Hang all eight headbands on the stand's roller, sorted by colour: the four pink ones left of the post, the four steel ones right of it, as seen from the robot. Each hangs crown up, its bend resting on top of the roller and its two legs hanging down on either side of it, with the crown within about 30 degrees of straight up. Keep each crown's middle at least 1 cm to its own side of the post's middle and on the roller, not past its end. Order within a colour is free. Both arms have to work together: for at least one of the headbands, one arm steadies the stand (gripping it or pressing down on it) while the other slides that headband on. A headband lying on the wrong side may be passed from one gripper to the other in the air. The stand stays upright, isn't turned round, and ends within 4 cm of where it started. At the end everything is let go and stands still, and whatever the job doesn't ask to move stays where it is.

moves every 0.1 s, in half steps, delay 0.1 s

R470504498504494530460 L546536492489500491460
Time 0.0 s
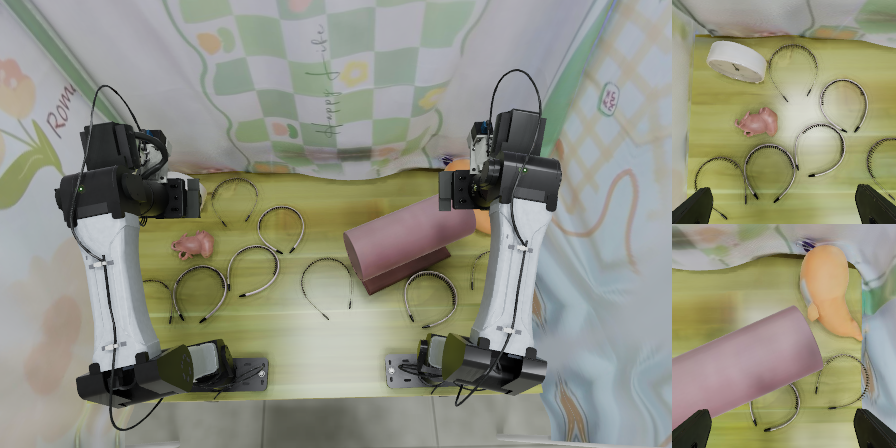C563 R560666347500590545600500499093 L423665344498588547600501502092

R441508494509488560460 L591574486479498482460
R419496493516484582476 L620600471471494478471
R405472494527480594495 L620598459472486481489
R403440496537480598500 L611596451471482485495
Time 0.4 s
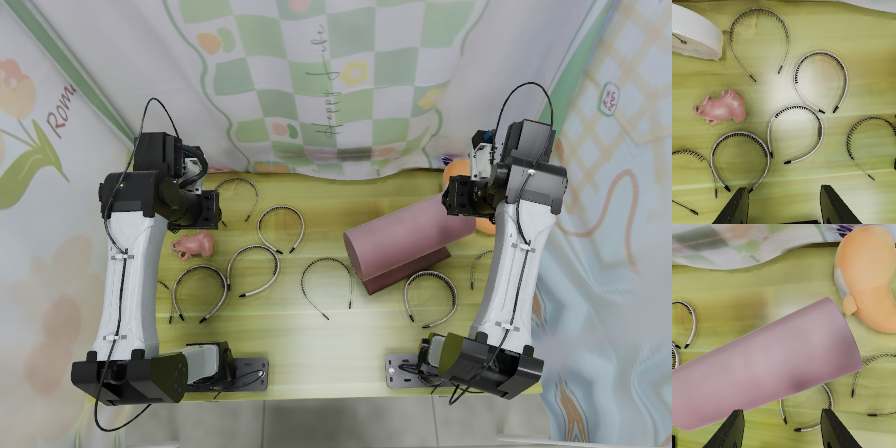C563 R554670346476586544596527500049 L438679341507594533600494497044

R407422494541480599500 L606596451472478489500
R429428497535482575500 L602602464471476496500
R449440495528486550500 L605608477469474502500
R469456497521490528500 L602618480465472510500
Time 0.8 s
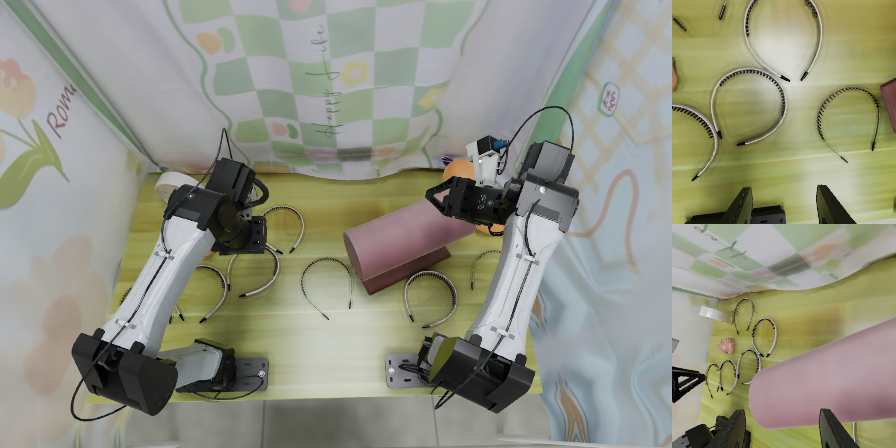C563 R544664346441562552576564510049 L458696333510598517600490500042

R481468497515494516500 L599626474466474515500
R489476498511496509500 L573600473477476514500
R493482496509498505500 L551572475485478514500
R494484498507498504500 L523536486495482509500
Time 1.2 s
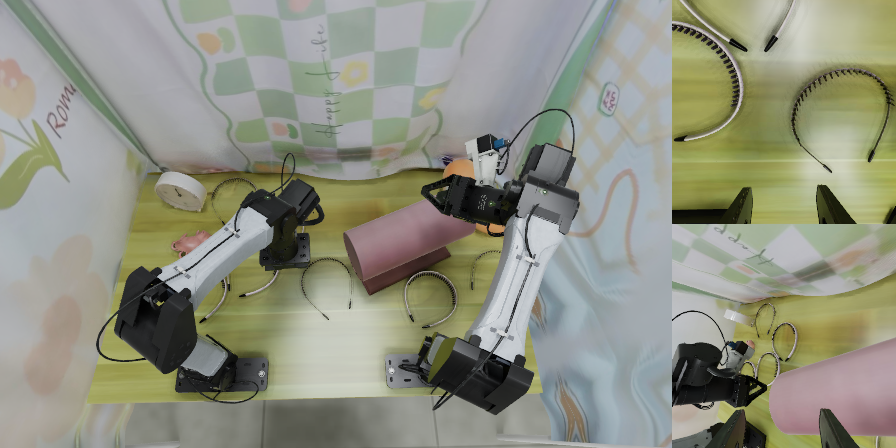C563 R542661346435555553571569515049 L473715329502600499600498507042

R497486497506498502500 L511516496499486504500
R498492499 L502508501500490503500
R500494500 L500506503500494503500
L502506501
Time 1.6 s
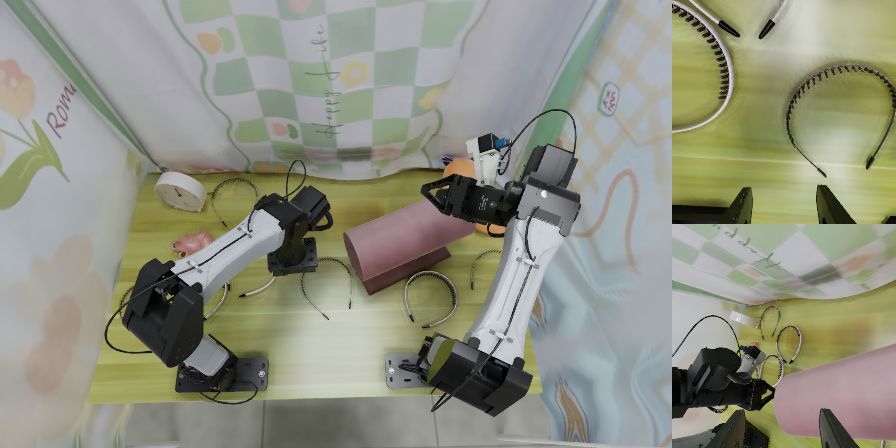C563 R541660345434552554569570517049 L475718328500600497599501512042

L500504503
hold
hold
hold
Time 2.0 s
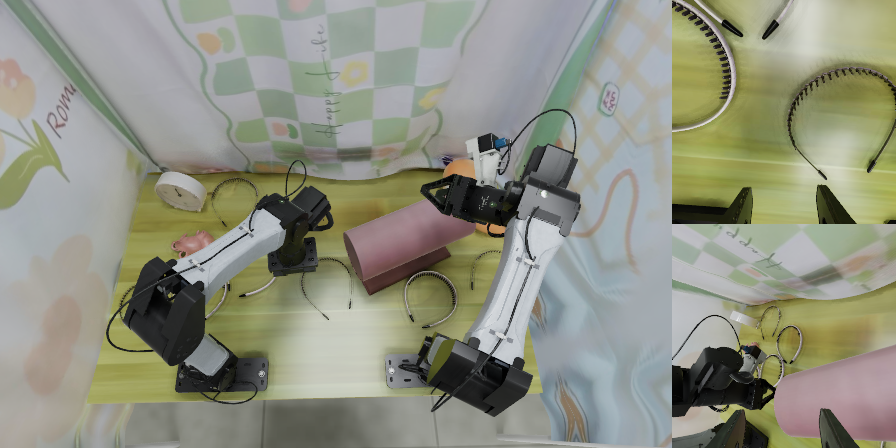C563 R541660345434552554569570518049 L475718328499600497599502513042

hold
hold
hold
hold
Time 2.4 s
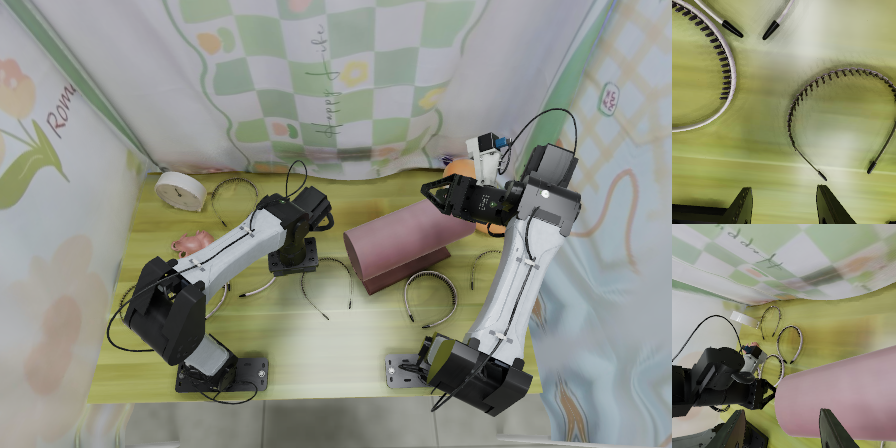C563 R541659345434552554569570518049 L475718328498600497599502514042

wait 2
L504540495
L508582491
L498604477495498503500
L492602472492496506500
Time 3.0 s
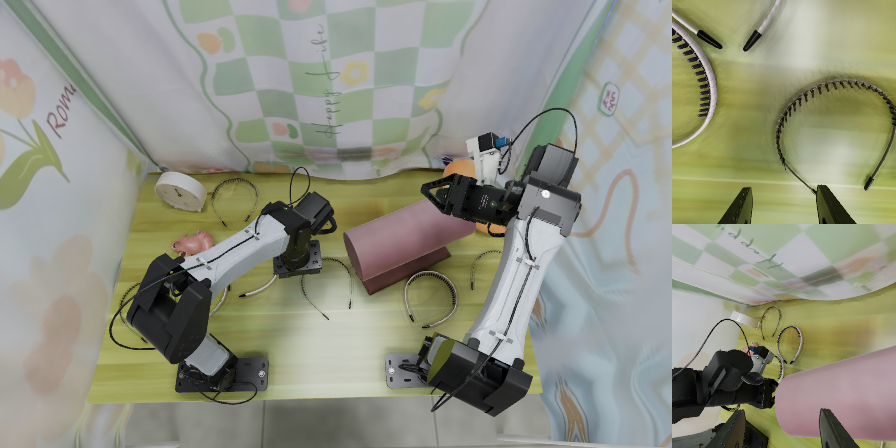C563 R541659345434552554569570518049 L477726329501600501599499513042

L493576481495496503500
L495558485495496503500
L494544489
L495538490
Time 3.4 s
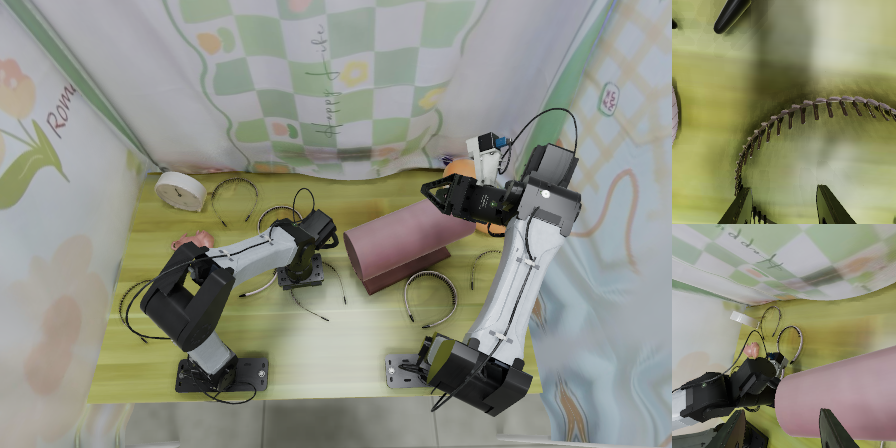C563 R541659345434552554569570518049 L477739327499600499599501514042

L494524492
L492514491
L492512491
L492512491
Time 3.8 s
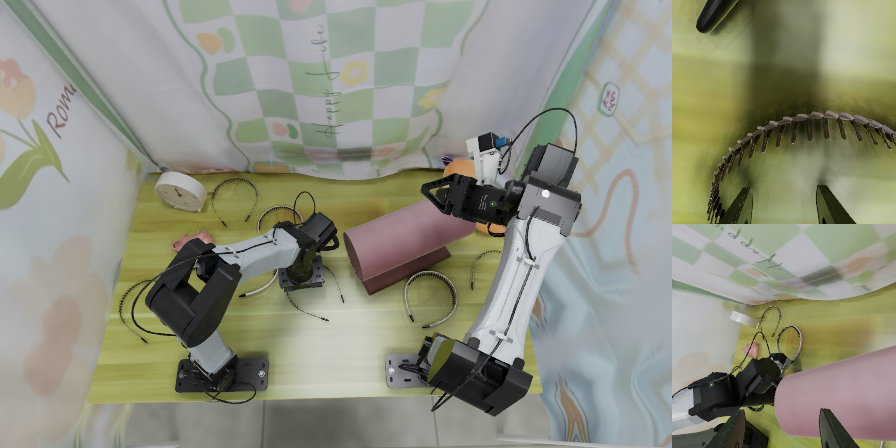C563 R541659345434552554570570518049 L478741327499600499599501514042

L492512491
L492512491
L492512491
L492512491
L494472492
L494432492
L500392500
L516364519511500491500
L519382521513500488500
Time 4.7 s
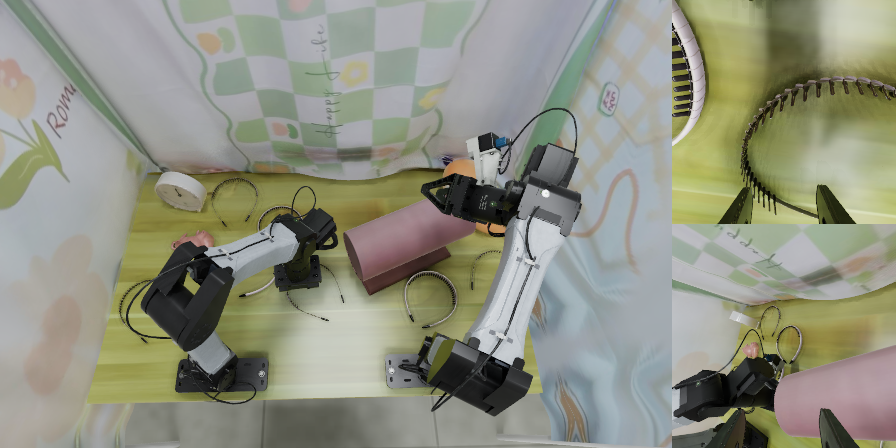C563 R541659345434552554570570518049 L475732325495600493599506514042

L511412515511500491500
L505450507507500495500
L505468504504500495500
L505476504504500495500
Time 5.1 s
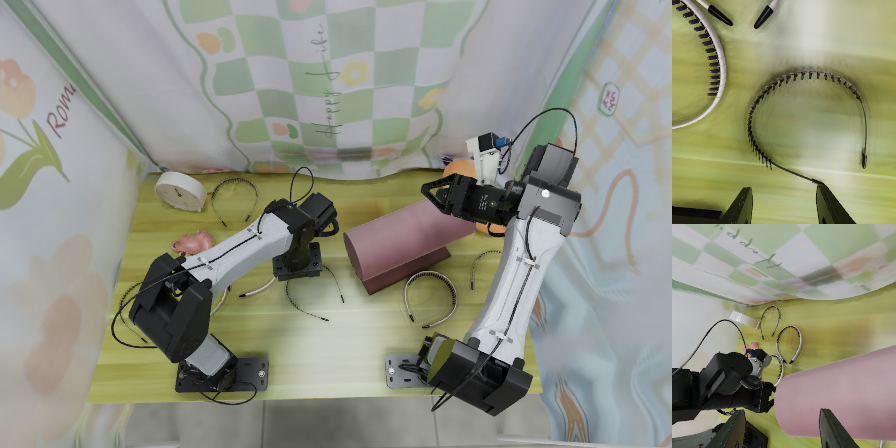C563 R541659345434552554570570518049 L477721326497600496599504514042

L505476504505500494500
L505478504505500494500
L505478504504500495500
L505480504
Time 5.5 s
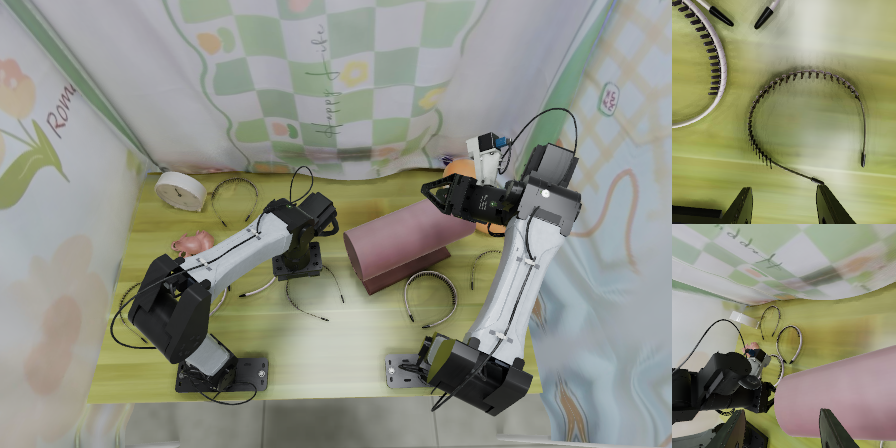C563 R541659345434552554570570518049 L477720326497600497599503514042

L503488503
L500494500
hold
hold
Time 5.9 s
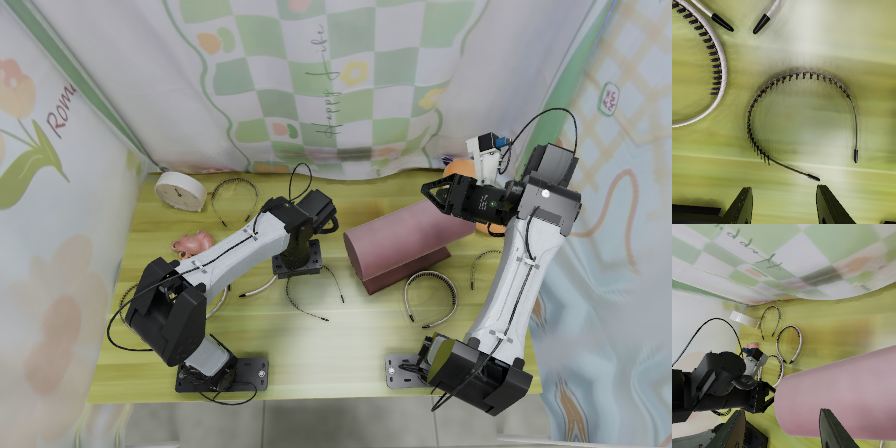C563 R541659345434552554570570518049 L477718327499600498599502514042

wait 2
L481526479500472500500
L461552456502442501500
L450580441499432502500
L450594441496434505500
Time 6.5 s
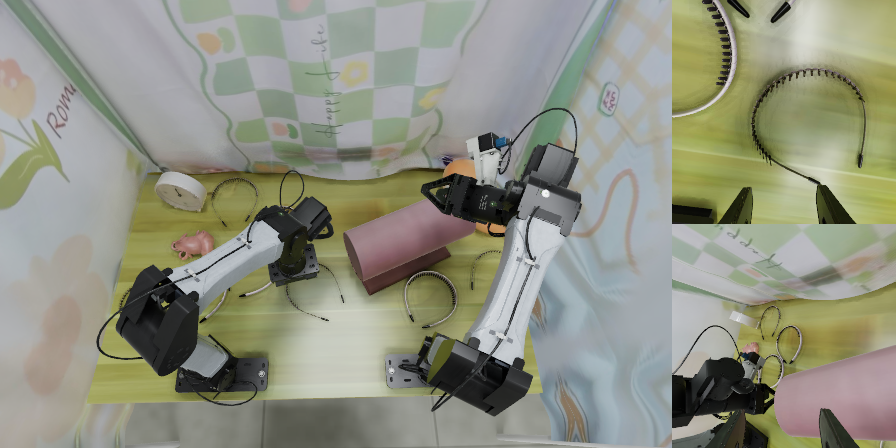C563 R541659345434552554570570518049 L475722324500600500596500528042

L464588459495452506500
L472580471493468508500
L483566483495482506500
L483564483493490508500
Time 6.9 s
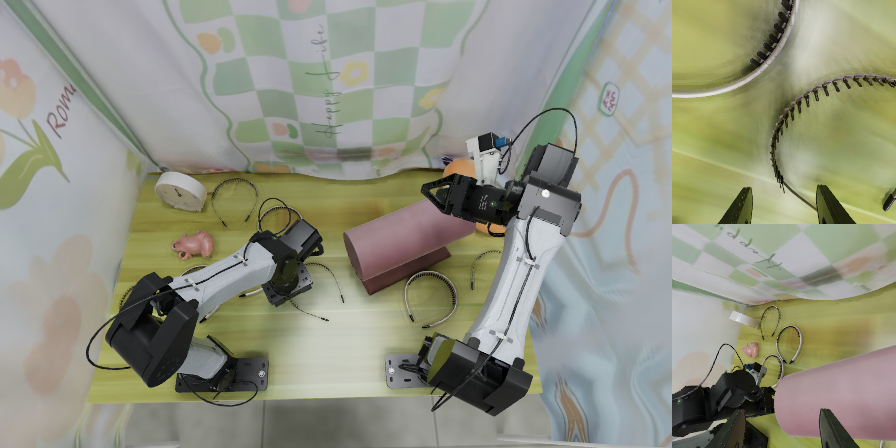C563 R541659345434552554570570518049 L471733320502600501587498548042

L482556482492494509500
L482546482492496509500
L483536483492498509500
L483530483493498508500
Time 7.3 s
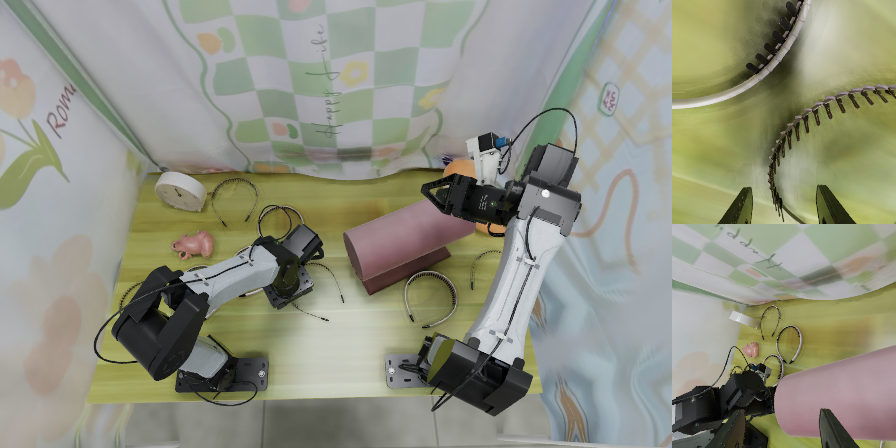C563 R541659345434552554570570518049 L471738320501600501586498551042

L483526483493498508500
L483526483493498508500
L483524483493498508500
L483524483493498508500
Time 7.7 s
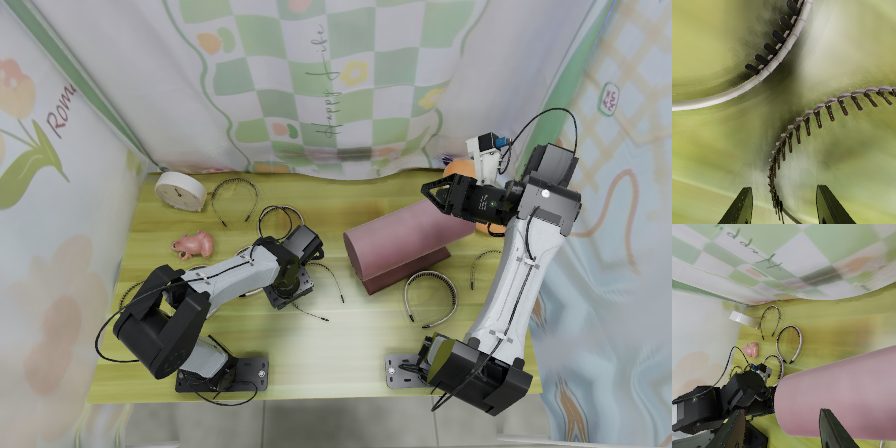C563 R541659345434552554570570518049 L471739319501600501586499551042

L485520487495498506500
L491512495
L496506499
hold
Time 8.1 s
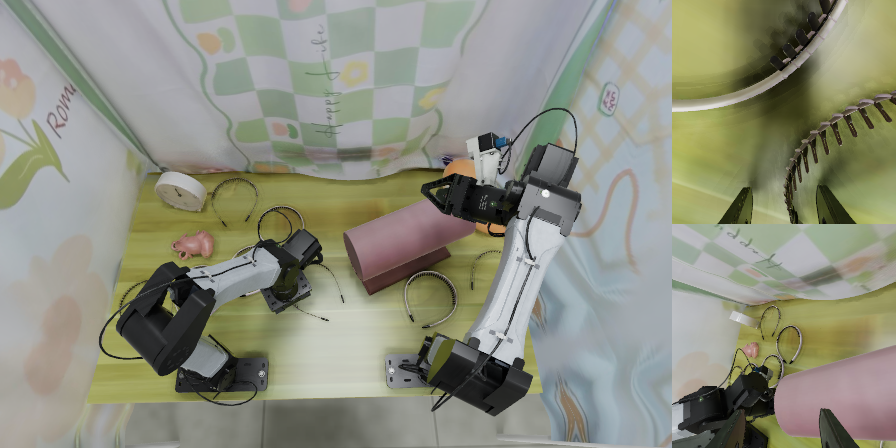C563 R541659345434552554570570518049 L469741317499600498586502551042

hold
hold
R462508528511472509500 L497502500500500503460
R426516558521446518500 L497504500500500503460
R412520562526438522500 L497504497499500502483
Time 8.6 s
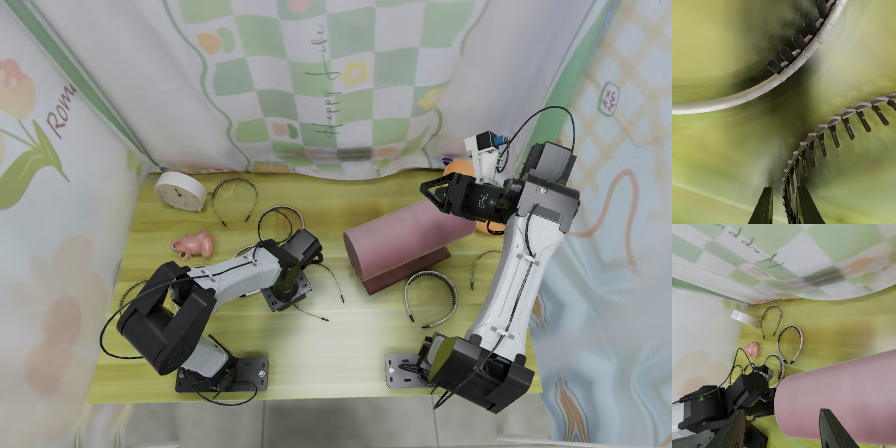C563 R539660348430550551567570523049 L469741318499600499586502551010

R415516546524444524500 L497504497
R443500517520464517500 L497500497
R468492504516480512500 L497496497
R484490500512490508500 L498472499
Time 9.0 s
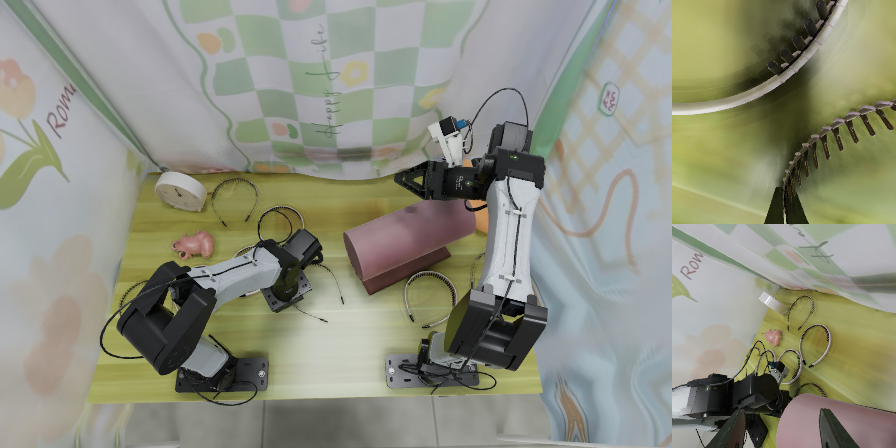C563 R529664356415540535553573543049 L469741318499600499586502552003

R487492497509494505500 L499448502500504500497
R489494498507494504500 L507414519506516490497
R490496496505494504500 L517386541514528478497
R491498495 L517370560522550469497
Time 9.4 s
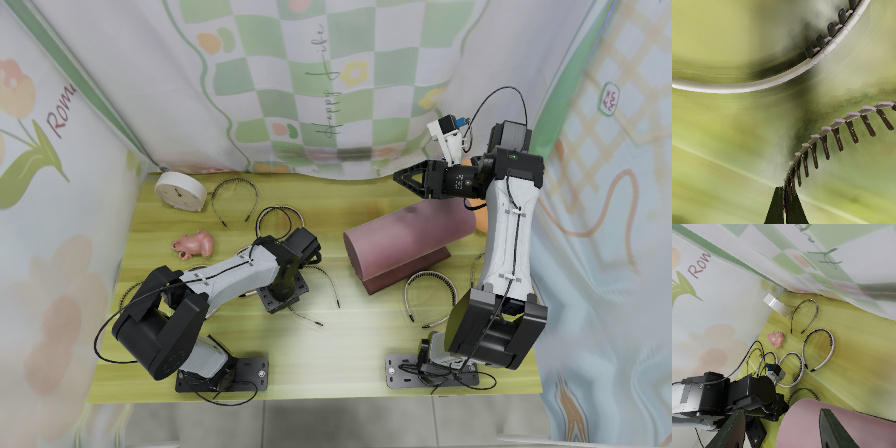C563 R528663356414537535551572547049 L467735316496600496587506549003

R494500498 L512368563526568464497
R495502496 L501366557533584465497
R498504499 L495362551539594467497
R498506499 L496358547549600474497
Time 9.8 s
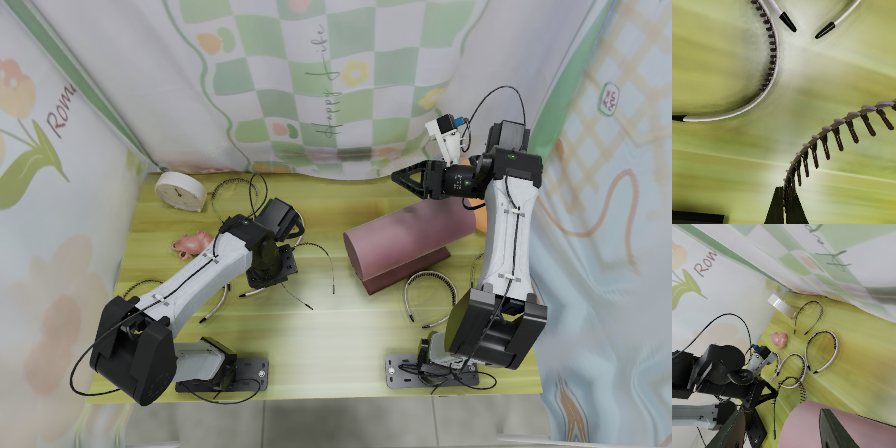C563 R527662356413536534549572549049 L465717325509599506596490525003

R498506499 L501358545555604479497
R500504500 L523362559560604486497
L542368573563602491497
L567374587566600497497
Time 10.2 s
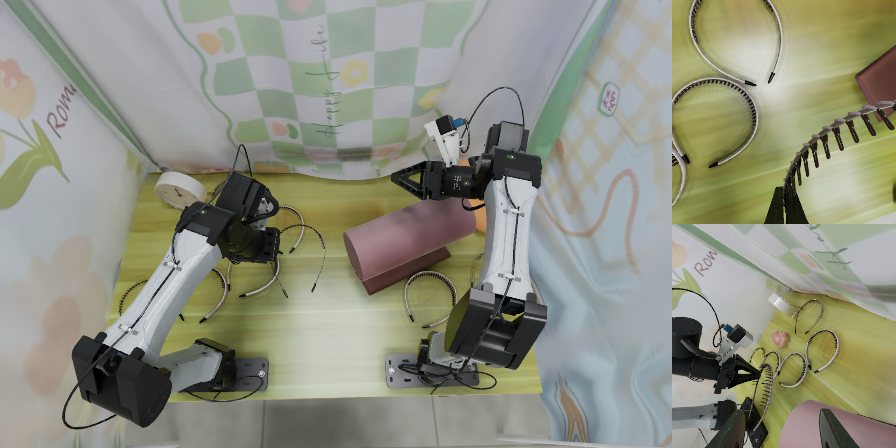C563 R527663355413536534549572549049 L464698334524594523596481478003

L584382599568596501497
L594382599570592505497
L600380592570590508497
L598386574566582509497
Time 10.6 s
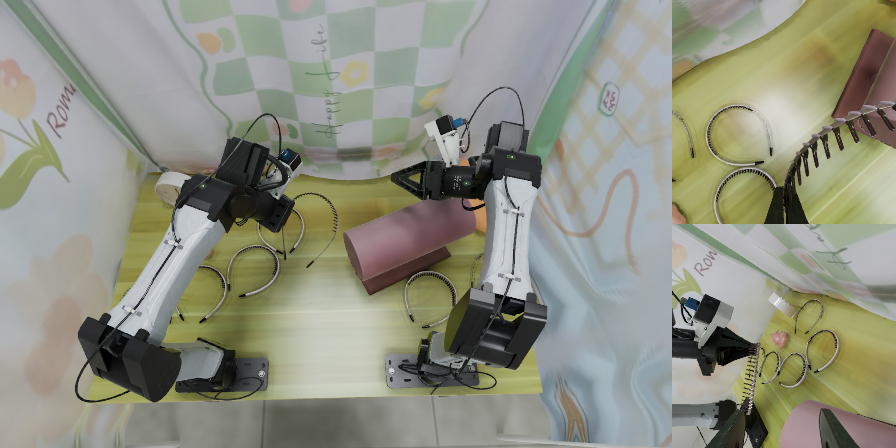C563 R527663355413536534549572549049 L475682352536584540577498436003

L588396560562572508497
L560424531543552505497
L538448509526534501497
L522460496515522497497
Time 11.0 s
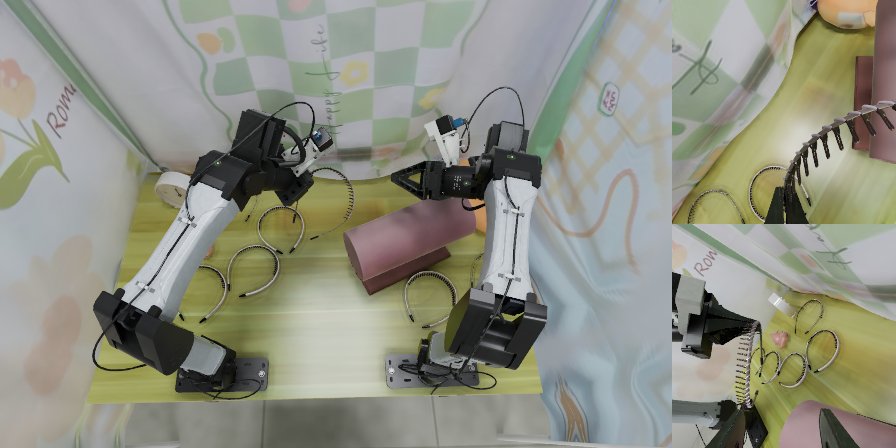C563 R527663355413536534549572549049 L485672362544576548555520419003

L521462494511516494497
L521462494509514492497
L521462494509514492497
L518470494508512494497
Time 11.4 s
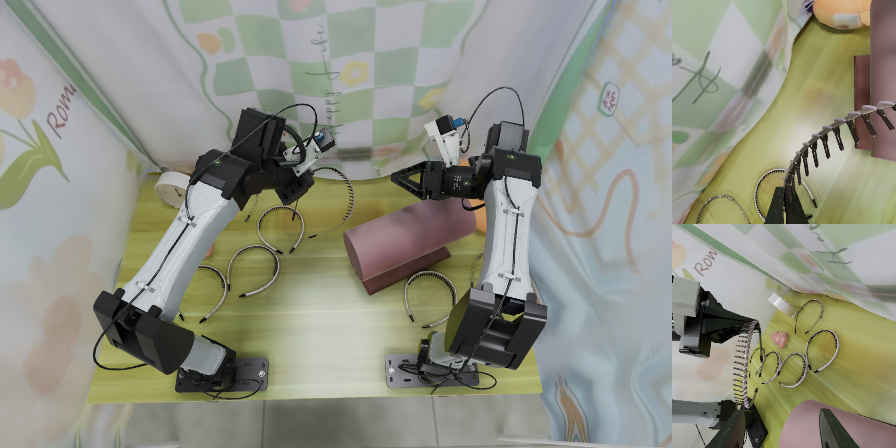C563 R527663355413536534549572549049 L486671362546575548551522417003

L510482495504508495497
L505490497
L501492498
L500496500
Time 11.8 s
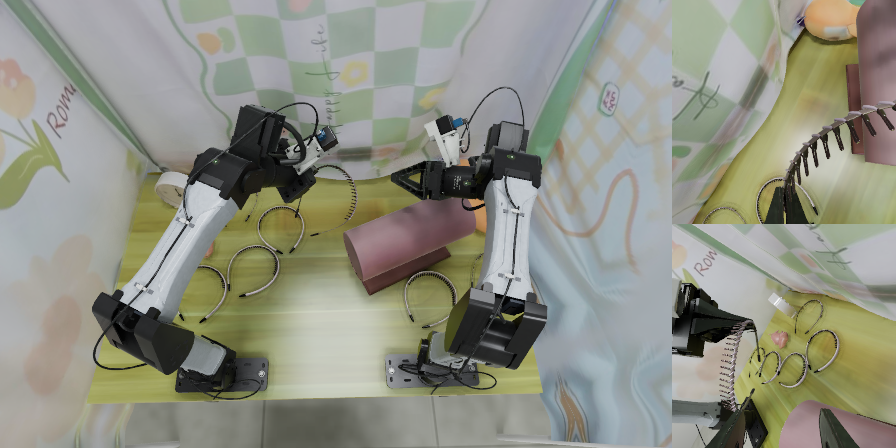C563 R527663356413536534549573549049 L488668362550572548548523415003

hold
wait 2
R471484485497504497500
R441468473495508496500
R421458460490512496500
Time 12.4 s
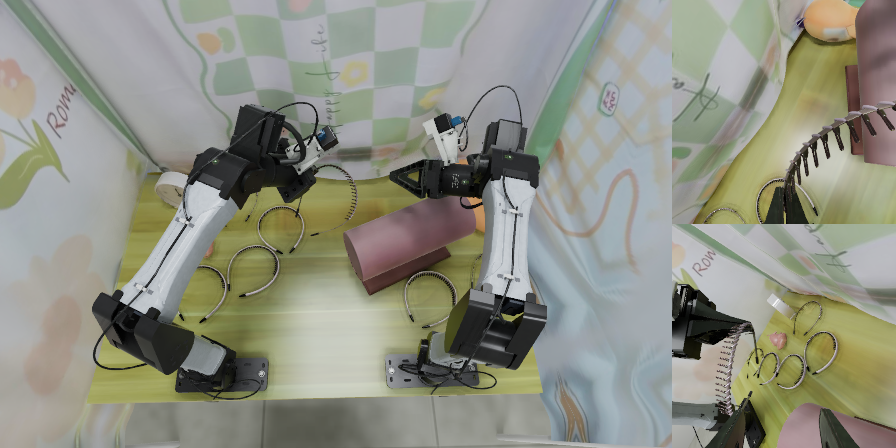C563 R525662356413536534550571551049 L488668362550572548548523415003

R420458455483516501500
R435490478479518503500
R446518501475518502500
R452536516476516500500
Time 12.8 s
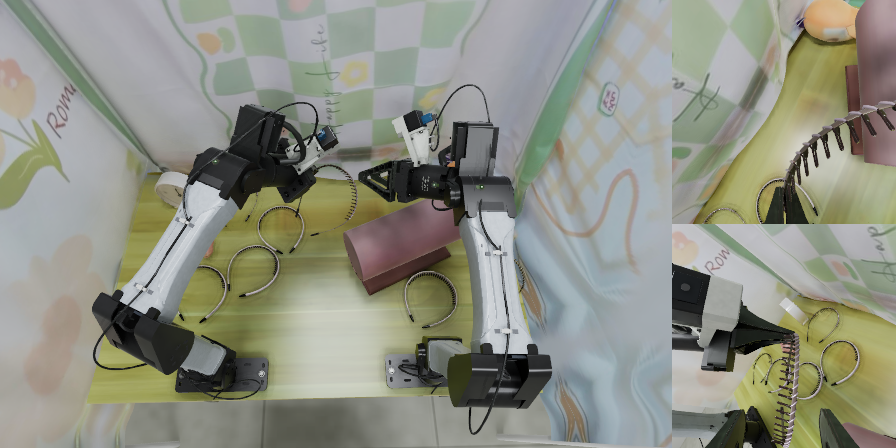C563 R510654351414536536551568552049 L488668362550572548548523415003

R455538522482514500500
R473530516487512500500
R492524509487510500500
R502518507493508499500
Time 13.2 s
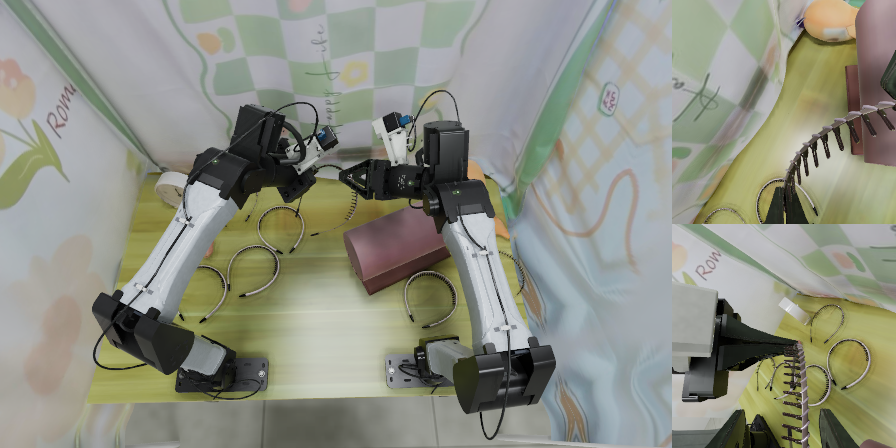C563 R503657353415538537552572546049 L488668362550572548548523415003

R502514504496506499500
R500512503
R502510501
R500506500
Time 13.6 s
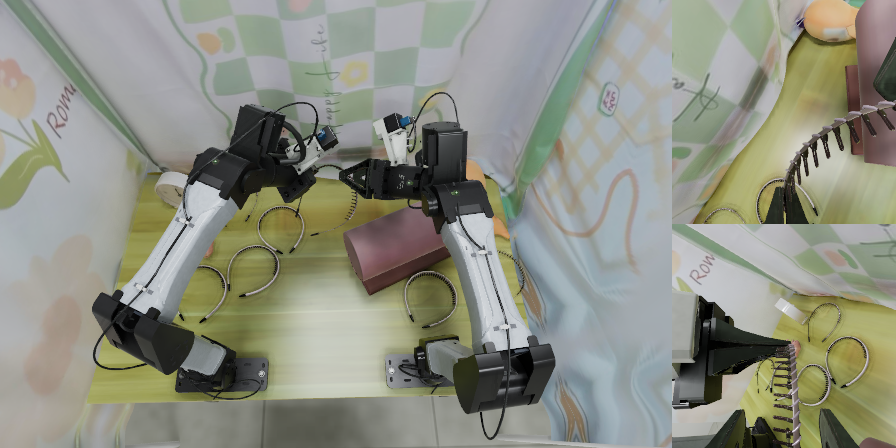C563 R503659354416539538553573542049 L488668362550572548548523415003

hold
hold
hold
hold
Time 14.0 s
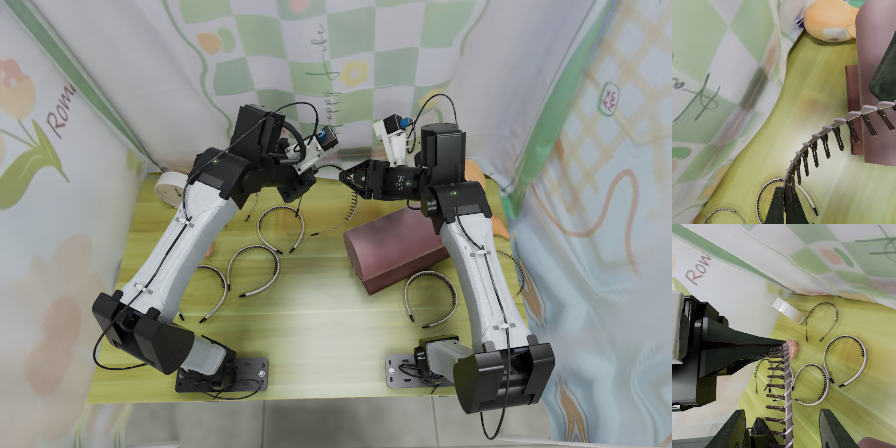C563 R503660354417540538554573541049 L488668362550572548548523415003

R500496497
hold
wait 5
R500500500500498500460
R500500500500498500460
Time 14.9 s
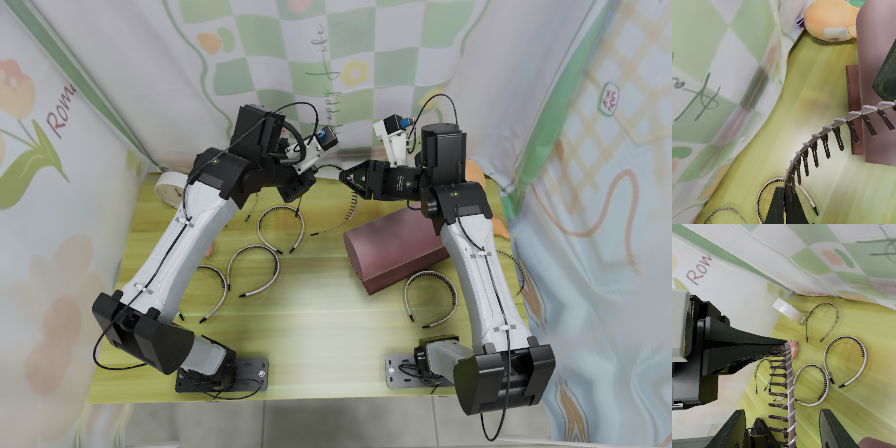C563 R503659354417540538554573542038 L488668362550572548548523415003

R500500500500498500473
R502500501500500500484
R502500501500500500484
R500500500500500500485
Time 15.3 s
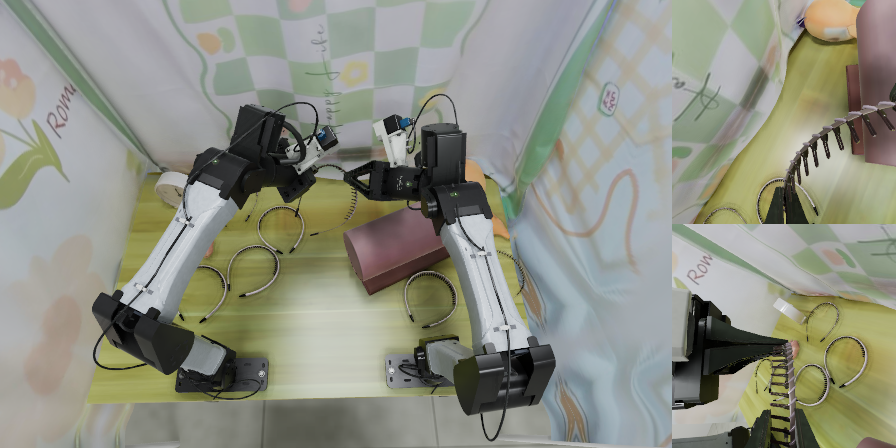C563 R503659354417540538554573542016 L488668362550572548548523415003

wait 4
L497496497500500500529
L494492495500500500529
R502500501 L485480484498498499518
L477470472496496499500
R518496510508500497490 L491476468488482492500
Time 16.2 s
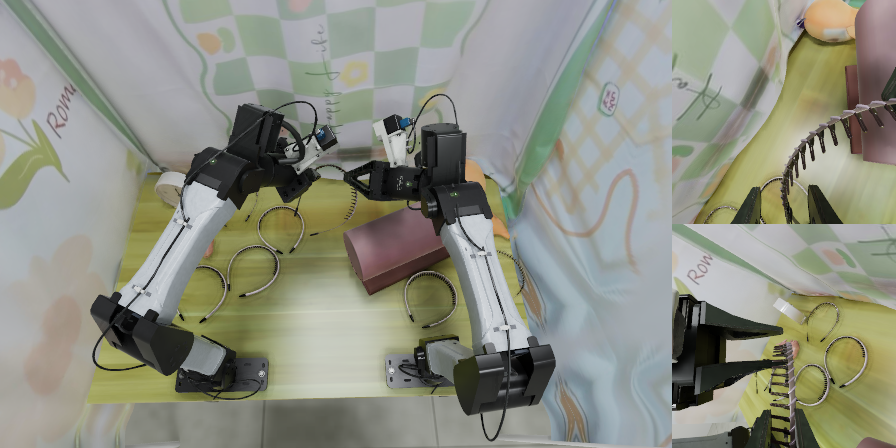C563 R503659354416540538554573542016 L487666360550572548548523415031

R532490517515500495490 L511488469482470487500
R575480536533502489490 L537522476469450481468
R606466552550504485490 L556548477460438476468
R633460560562504477490 L564566478457426471491
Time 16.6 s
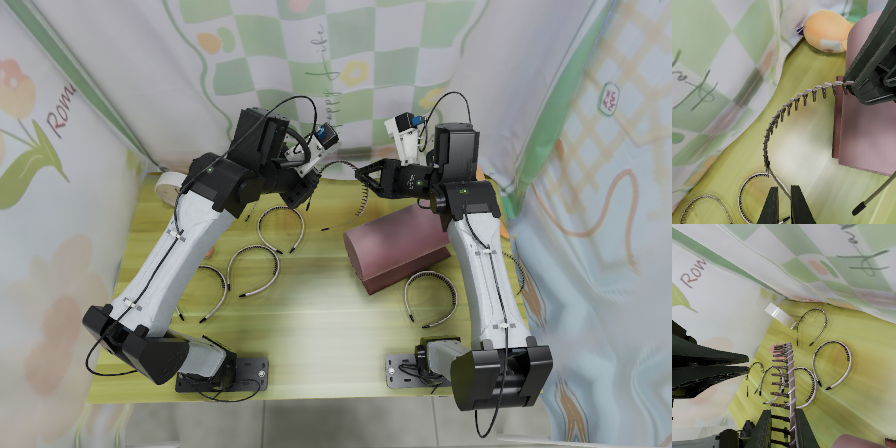C563 R512659357419539544558568545016 L492662355549572549560514421004

R642462556566502470490 L564586478452418469500
R647470553565502461490 L559594472452414467500
R650478547566502454490 L559592472456410465500
R655486538560504446490 L553594466459410465500
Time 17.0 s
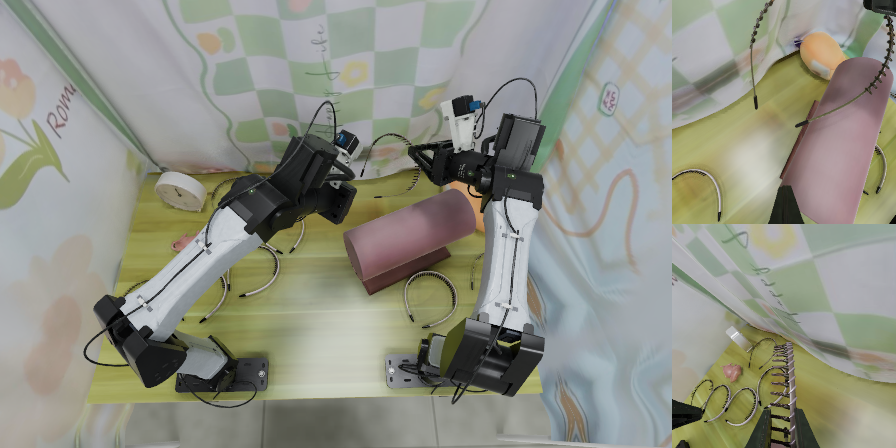C563 R538656367430536562571545555016 L506668349547571552582487444000

R658492531554506441490 L551590462462410462500
R657510517538508440490 L541590464466416463500
R655528504524508444490 L533590468472422465500
R642560485503510460490 L514596481477440478500
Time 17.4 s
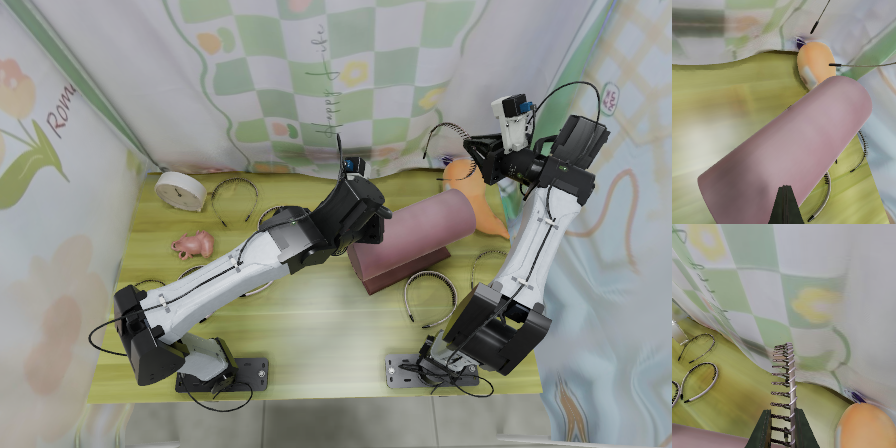C563 R565658371445538574583514554016 L518675340544569557589460479000

R636584474488510474490 L501602490484454488500
R617604456473512495490 L489590501489470501500
R607614447464512511490 L485576503492482506500
R575586456471508512490 L486558504495488509500
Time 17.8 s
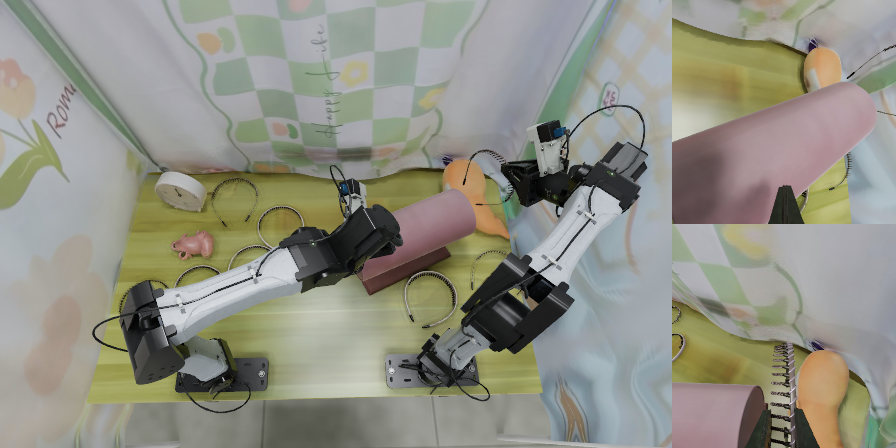C563 R585674365453551572588518544016 L521683338541568561586449500000

R552556471483504507490 L486550501497492513500
R526518488 L487546502497494513500
R515498497 L489544501497496513500
R511494502 L489546501497496513500
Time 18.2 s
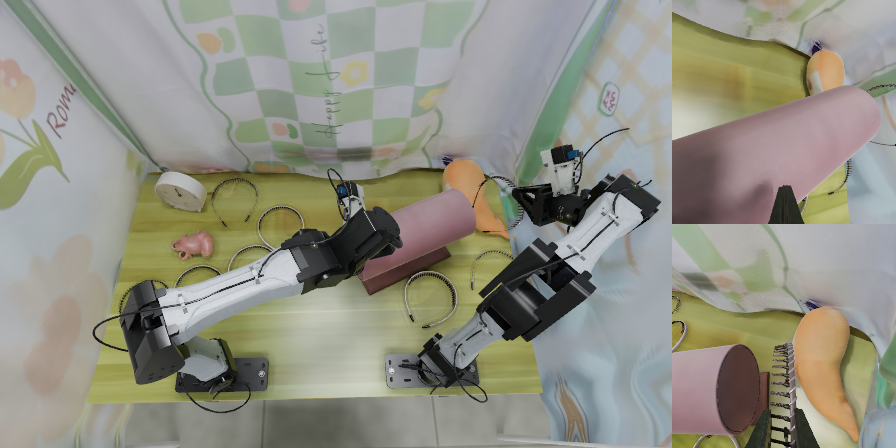C563 R592684359452556568588529538016 L521684338540568562585448502000

R510496501 L489546501497496513500
R510496501 L492540501497498513500
R509496502 L494524500498498509500
R507498501 L496510499
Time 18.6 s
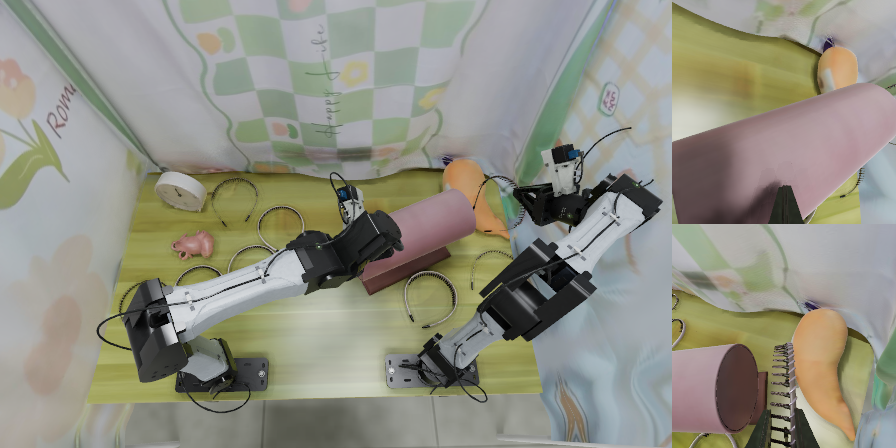C563 R593683359453556568588527539016 L520689338536570561587451504000

R504500501 L496504499
L496504499
L498504499
hold
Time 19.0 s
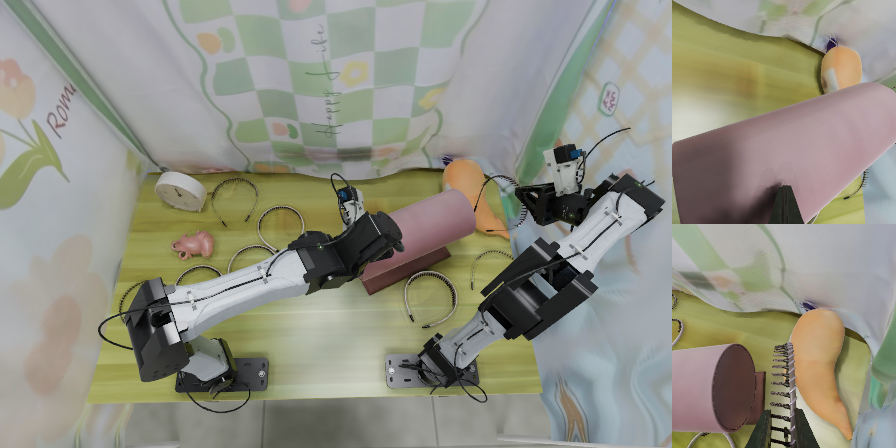C563 R594683360453556568588527539016 L519689338535570562588452504000

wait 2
L500498497500502500500
L501500496
L501502496
L501502496
L500504497
L501506498
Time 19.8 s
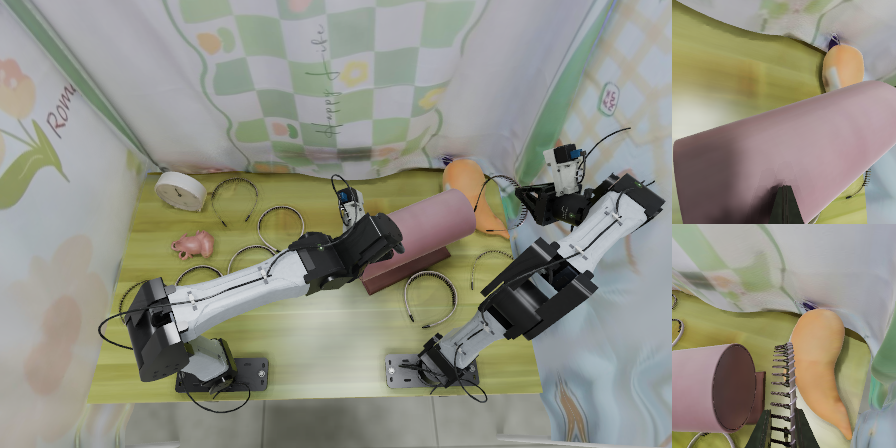C563 R594683360453556568588527539016 L519690338535571562588453504000

L500508497
L500508497
L498508496
L498510496
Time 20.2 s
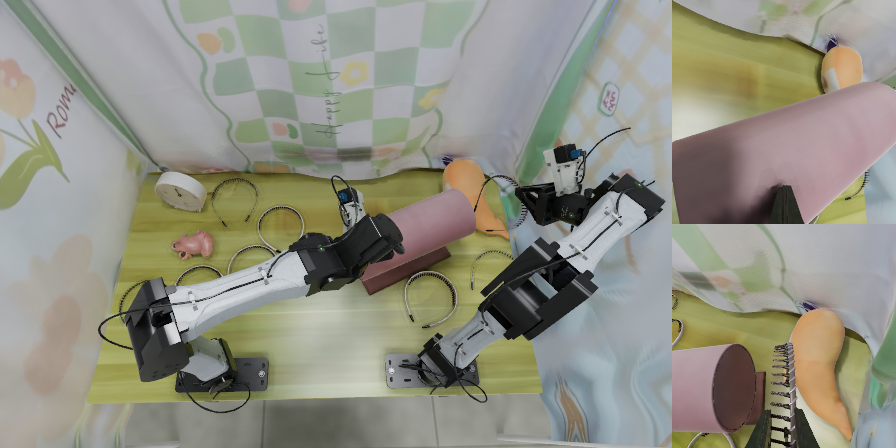C563 R594683360453556568588527539016 L519690338535570562588453504000

L498510496
L498510496
L498510496
L498512496
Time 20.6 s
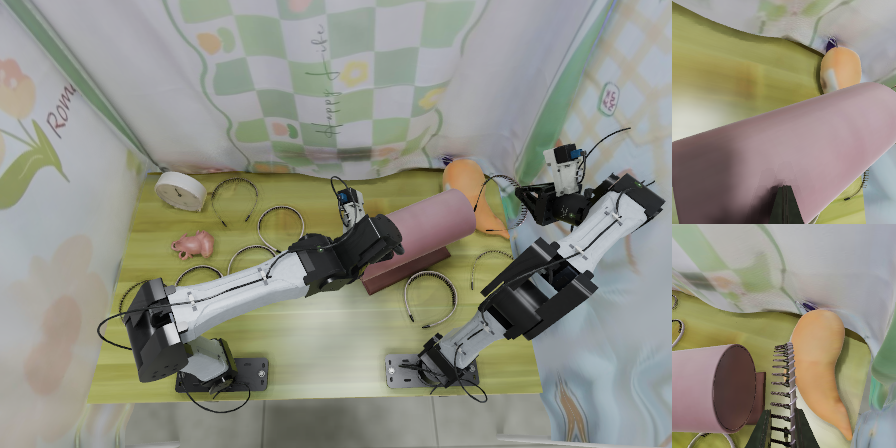C563 R594683360453556568588527539016 L519690338535570563588452504000

L500512497
L500512497
L500512497
L500514497
L500514497
L500514497
L500514497
L500514497
R491540513495500512490 L500514497
R484580528489502525490 L500514497
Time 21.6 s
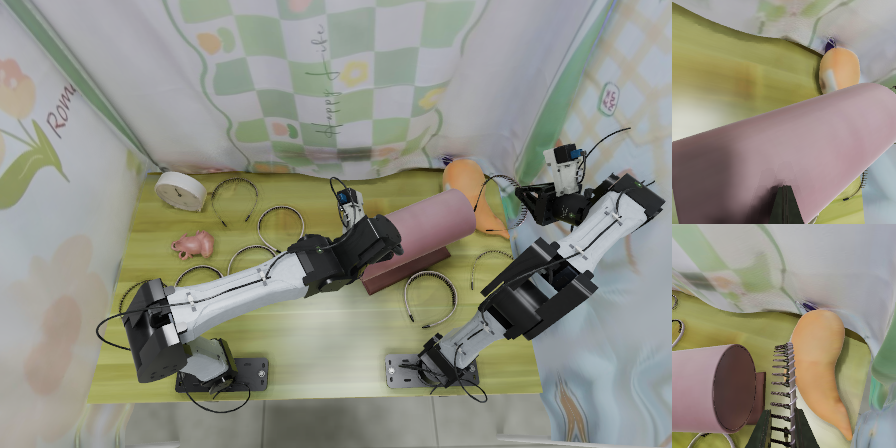C563 R594683360453556568588527539016 L519690338536569563587451504000

R471606530484502534490 L500516497
R458610524479502540490 L500516497
R445572508482502530490 L500516497
R439540495490502521490 L500516497
